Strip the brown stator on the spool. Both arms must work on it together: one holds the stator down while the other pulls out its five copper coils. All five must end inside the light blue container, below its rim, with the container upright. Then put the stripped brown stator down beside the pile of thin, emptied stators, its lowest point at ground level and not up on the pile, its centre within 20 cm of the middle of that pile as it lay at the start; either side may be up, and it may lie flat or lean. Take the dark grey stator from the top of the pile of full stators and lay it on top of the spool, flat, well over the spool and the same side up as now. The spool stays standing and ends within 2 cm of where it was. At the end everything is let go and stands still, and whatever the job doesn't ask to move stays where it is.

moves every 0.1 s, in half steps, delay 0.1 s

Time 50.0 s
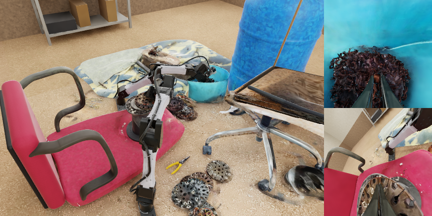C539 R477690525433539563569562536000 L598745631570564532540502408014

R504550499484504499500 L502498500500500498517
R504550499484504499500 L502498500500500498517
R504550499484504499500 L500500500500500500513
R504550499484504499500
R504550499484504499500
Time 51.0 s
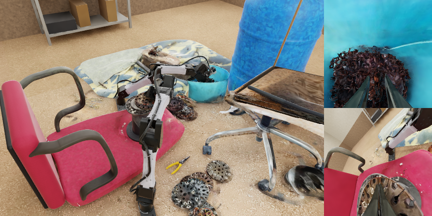C539 R477690525433539563569562536000 L598745631570564532540502408030

R504550499484504499500 L480342491507500479500
R504550499484504499500 L482352491507500479500
R504550499484504499500 L478344489509500478500
R504550499484504499500 L463362483510500484500
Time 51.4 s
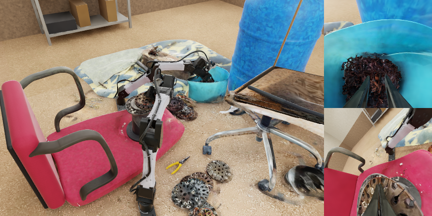C539 R477690525433539563569562536000 L597731631574558533540500408030

R504550499484504499500 L448366478510498488500
R504550499484504499500 L431380470511498490500
R504550499484504499500 L421392462509498491500
R504550499484504499500 L417410460507498493500
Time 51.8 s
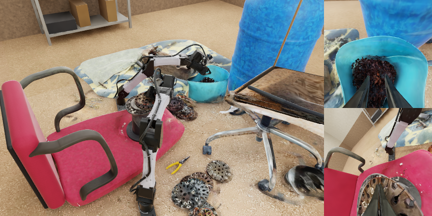C539 R477690525433539563569562536000 L590717629576555534541500409030

R504550499484504499500 L415426463505496495500
R504550499484504499500 L413436463506496497500
R504550499484504499500 L411438463505494495500
R504550499484504499500 L411436463505494495500
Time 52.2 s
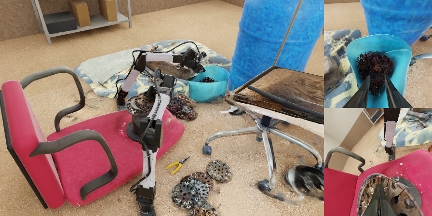C539 R477690525433539563569562536000 L577710624576555535541502409030

R504550499484504499500 L410436465503494493500
R504550499484504499500 L408440468503494493500
R504550499484504499500 L406448468503494495500
R504550499484504499500 L406452466504496497500
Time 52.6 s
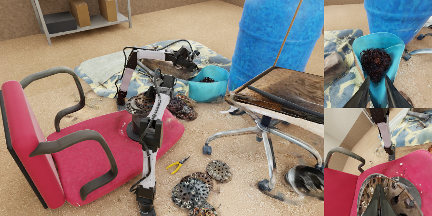C539 R477690525433539563569562536000 L564704618576554536542502409030

R504550499484504499500 L406456466
R504550499484504499500 L406458468
R504550499484504499500 L404460468504496497500
R504550499484504499500 L404462468
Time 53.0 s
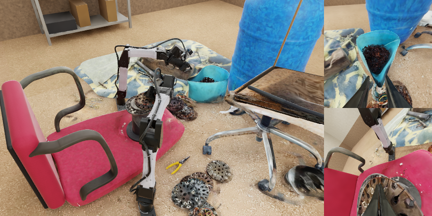C539 R477690525433539563569562536000 L551699612576555536541503409030

R504550499484504499500 L406464468502496500500
R504550499484504499500 L406464470
R504550499484504499500 L408466470
R504550499484504499500 L408468470503498495500
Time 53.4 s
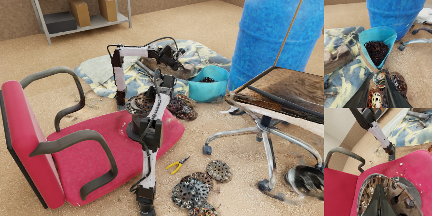C539 R477690525433539563569562536000 L537695606575556535541504409030

R504550499484504499500 L408470470504500497500
R504550499484504499500 L408472470
R504548499484504499500 L410474469504500497500
R504550499484504499500 L410476469503502495500
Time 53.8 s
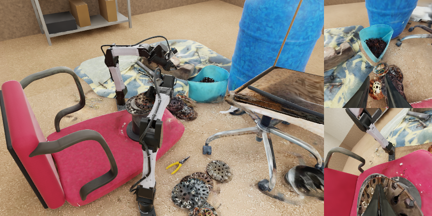C539 R477690525433539563569562536000 L524691599575557533538504408030

R504550499484504499500 L411478471503502495500
R504548499484504499500 L413478471504504497500
R504550499484504499500 L414478471504504497500
R502548500484504499500 L418478468501506496500
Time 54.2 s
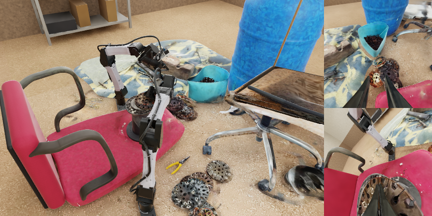C539 R477690525433539563569562536000 L510689591576558529532506405030

R504550499484504499500 L422474466501508494500
R504548499484504499500 L422468468501510492500
R504550499484504499500 L424464467498510490500
R504548499484504499500 L428460465496514486500
